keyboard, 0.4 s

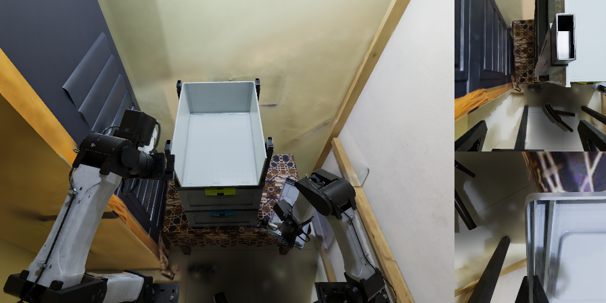R 235 1039 335, -5 100 3, 43 0 90, 6. L -214 545 370, -2 89 45, 100 2 1, 95. Camera 1103, -1 78 62, 100 1 0

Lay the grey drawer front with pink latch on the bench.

R> d33 f4 w46 q13 l1 x6
